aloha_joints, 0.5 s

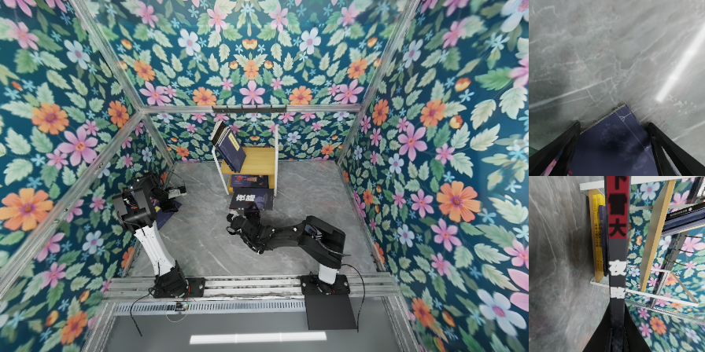R joints 65 102 52 16 63 -62, 307 -4 149, 96 -4 -26, 27 5 96, 10. L joints 25 127 97 -56 15 89, 406 457 15, 13 -20 -97, -90 -43 -3, 90. Camera -120 -48 891, 64 -1 -77, -2 -100 0
[0.444, 2.217, 1.698, -0.983, 0.264, 1.559, 0.94, 1.131, 1.782, 0.914, 0.280, 1.102, -1.084, 0.10]

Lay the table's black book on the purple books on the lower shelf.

[0.516, 2.300, 1.842, -1.071, 0.203, 1.421, 0.93, 1.140, 1.844, 0.950, 0.466, 1.061, -1.212, 0.00]
